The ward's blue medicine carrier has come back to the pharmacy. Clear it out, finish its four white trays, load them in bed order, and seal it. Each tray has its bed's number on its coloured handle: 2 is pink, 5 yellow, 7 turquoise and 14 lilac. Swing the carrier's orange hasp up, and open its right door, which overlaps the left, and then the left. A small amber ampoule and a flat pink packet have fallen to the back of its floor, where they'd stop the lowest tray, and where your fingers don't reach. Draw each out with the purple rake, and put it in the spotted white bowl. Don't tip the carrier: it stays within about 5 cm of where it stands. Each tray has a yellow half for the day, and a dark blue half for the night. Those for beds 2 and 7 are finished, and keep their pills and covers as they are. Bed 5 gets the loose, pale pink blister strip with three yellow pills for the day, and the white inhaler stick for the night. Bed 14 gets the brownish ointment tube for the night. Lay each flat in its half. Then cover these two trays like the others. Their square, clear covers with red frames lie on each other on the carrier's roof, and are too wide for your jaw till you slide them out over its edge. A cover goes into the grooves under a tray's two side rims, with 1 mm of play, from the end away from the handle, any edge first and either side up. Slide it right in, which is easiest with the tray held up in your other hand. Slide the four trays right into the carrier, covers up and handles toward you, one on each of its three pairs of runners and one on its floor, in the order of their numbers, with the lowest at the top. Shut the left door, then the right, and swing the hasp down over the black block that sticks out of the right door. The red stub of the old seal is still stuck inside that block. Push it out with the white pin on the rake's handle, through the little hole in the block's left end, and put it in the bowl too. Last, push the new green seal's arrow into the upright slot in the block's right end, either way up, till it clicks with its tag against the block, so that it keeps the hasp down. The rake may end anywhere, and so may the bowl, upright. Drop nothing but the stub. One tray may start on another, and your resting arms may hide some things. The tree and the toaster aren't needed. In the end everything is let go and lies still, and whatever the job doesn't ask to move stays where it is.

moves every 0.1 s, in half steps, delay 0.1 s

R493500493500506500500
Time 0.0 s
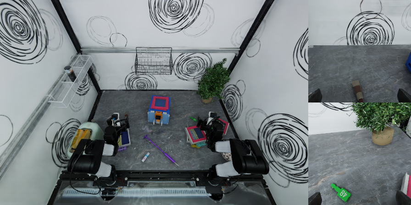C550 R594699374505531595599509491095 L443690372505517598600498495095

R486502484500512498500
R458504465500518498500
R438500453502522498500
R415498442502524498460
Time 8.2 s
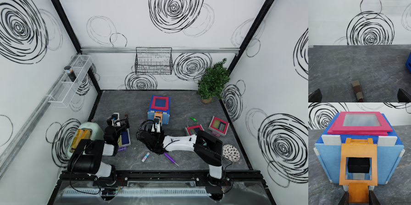C550 R506693360514532594599500485026 L443690372505517598600498495095

R497462492514504498514
R497462492514504498512
R499474494510502497508
R504504498501500494500
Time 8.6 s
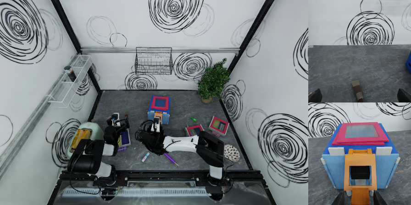C550 R505686359515526595599504483038 L443690372505517598600498495095

R504524502495500491500
R502528500493498493500
R502526500493498493500
R502526500495498495500
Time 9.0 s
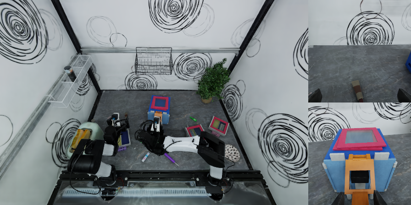C550 R505684359516524596598504483038 L443690372505517598600498495095

R502524500495498495500 L512522497482506504500
R502524500495498495500 L524546495465512508500
R496532500500498500500 L542540495449520514500
R492538499507500505500 L558524497442530519500
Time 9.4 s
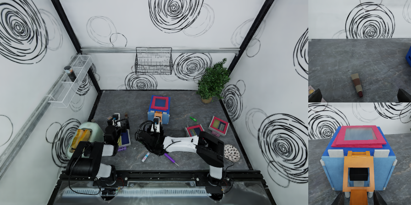C550 R506686358516525595599501483038 L443693371506524597600499495095

R490554499509498505500 L576506497433538526460
R488560499511498505500 L584506492421544529460
R494536519510498503500 L589508485413548532460
R500512538508500503500 L586508478409548535460
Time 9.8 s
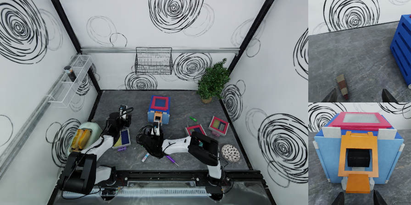C550 R506697358516525596599499484038 L454687376517545588598505478056

R507478545506502503500 L584514474409548535460
R512464549504504504500 L581510470411546535474
R509448525 L569502474423540529491
R500428504502500502500 L562492477435536526500
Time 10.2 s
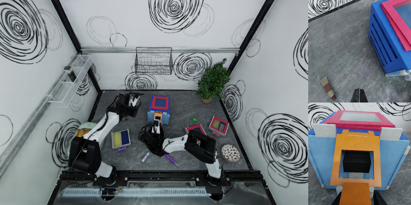C550 R508700364518522596598495483038 L471679383526577558587507452000

R492402497503498506500 L546492482454528518500
R488380499503498510500 L535490492469520512500
R490372515506498513500 L518500482479514507500
R490368531508498517500 L508502481484508504500
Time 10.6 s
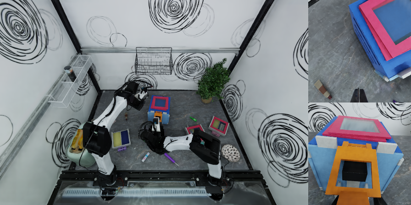C550 R508692364517524596598492484038 L479675386525588540580504441000

R498390551508498515500 L504506479488506503500
R506412566505498511500 L506502485492506501500
R512436569505500509500 L507500491496506500500
R512446565507502511500 L507498493496504498500
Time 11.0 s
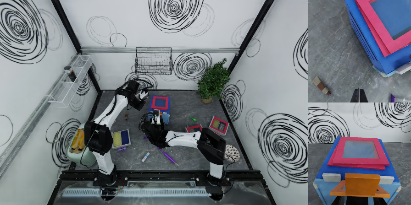C550 R508681370517523596599495484038 L479676385524590536580503440000

R503452546508500513500 L507498495
R497458529508500513500 L506498497
R492466515507498511500
R489468511507498511500
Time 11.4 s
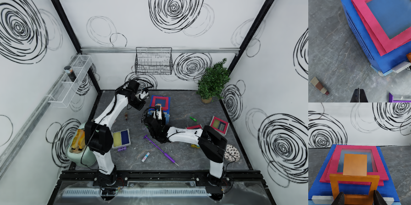C550 R510678376518523596598495483038 L480675384525591534579502438000

R491470511507500511500
R493472509505500511500
R494480485503502508500
R499492458498504504500
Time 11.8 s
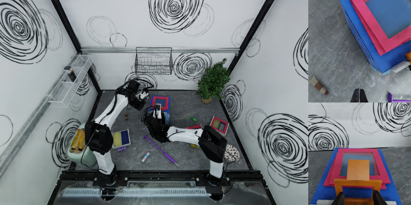C550 R509676377517522596599498483038 L480676384525591533579501438000

R497494422494502501500
R494486394494502501500
R490476400490496503500
R497474422486492504500
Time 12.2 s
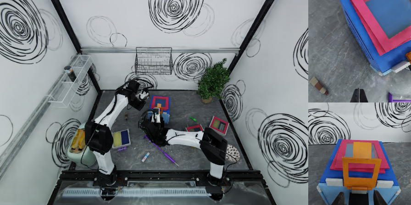C550 R506678367515526596599497486038 L480676384525591533579501438000

R522488463471482497500
R533502488459470493500
R552512500441454491462
R569526502426442485462
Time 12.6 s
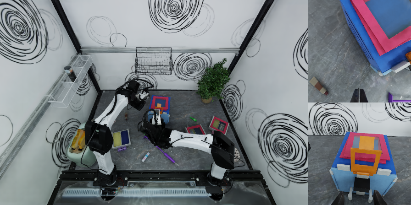C550 R506674362504538592600498496027 L480676384525591533579501438000

R577530501419438483484
R576532493418436484500
R556532493424444485500
R541526493430454488500
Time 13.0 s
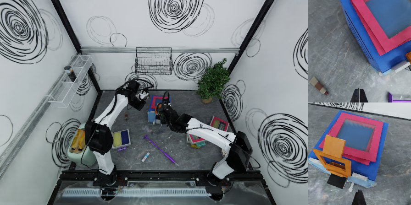C550 R522674369489567573598497517000 L480676384525591533579501438000

R511532505436468487500
R492552517438480483500
R479554523450488484500
R482544522462494488500
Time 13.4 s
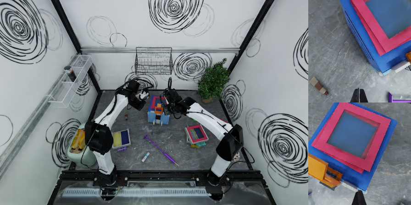C550 R523675378484584552596500529000 L480676384525591533579501438000

R496526500475496491500
R504512485483496494500
R509512477487498495500
R508512479489498495500
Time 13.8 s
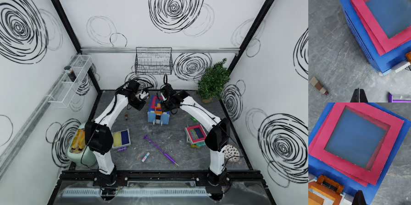C550 R520678381485589544595501531000 L480676384525591533579501438000

R506508483494498497500
R506508485494498497500
R505506487
R503504492
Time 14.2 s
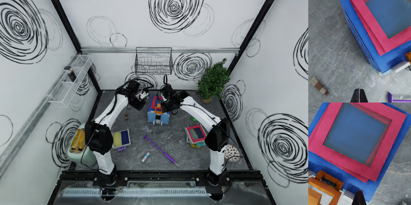C550 R521679380486590541595500531000 L480676384525591533579501438000

R501504494
hold
hold
hold
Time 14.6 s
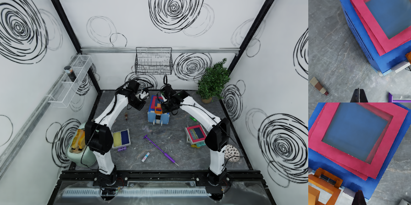C550 R521679379486591540595500532000 L480676384525591534579501438000

R498512502502500502500
R495522507
R490530501
R482522498507500505500
R479520478507500505500
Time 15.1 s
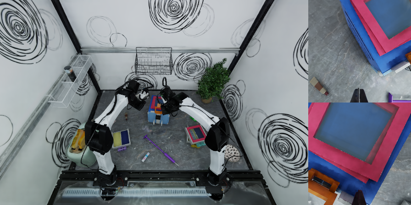C550 R522684379488591539595499532000 L480676384525591534579501438000

R482520454
R494520430 L518502500500498500500
R508524414492498499500 L538504502502494500500
R529526424487498495500 L564508498
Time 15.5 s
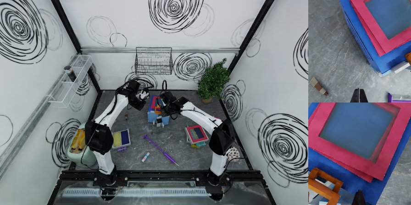C550 R521684376485587546595500532000 L481676384525591534579501438000

R545528438485500494500 L580510497500494502500
R557530455485502492500 L576510497500496502500
R566532464485504492500 L566508498
R554528476487504491500 L532506500
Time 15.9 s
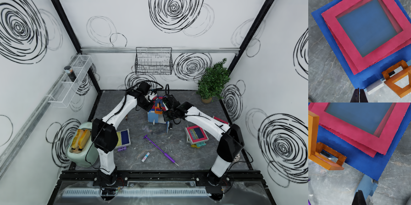C550 R524685369482588545594502534000 L495677383526591533577501437000

R540520483489504491500 L508502503500494502500
R518492484495502493500 L495500505500494502500
R504468483502502496500 L492500503
R491438479508500499540 L495512507502496500500
